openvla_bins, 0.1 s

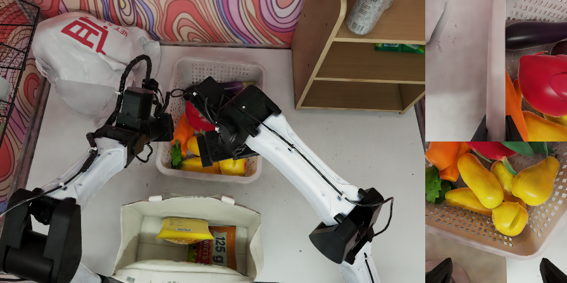R 34 27 781, -6 30 95, 97 -20 12, 85. L -121 -48 903, 29 -19 94, 95 0 -30, 15. Camera 905, 1 -39 -92

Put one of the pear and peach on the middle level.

128 128 131 127 130 129 245 128 128 128 128 128 128 27
